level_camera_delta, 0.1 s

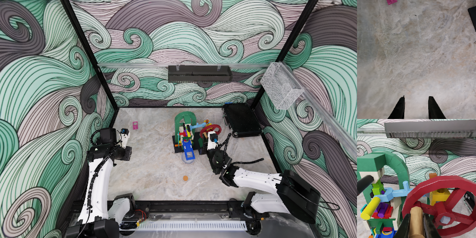R 148 663 439, -20 0 98, 98 0 20, 17. L -267 697 358, 6 88 46, 99 0 -14, 30. Camera 887, 0 76 64, 100 0 0

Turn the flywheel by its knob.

R512483502501502501496 L500500500500500500501
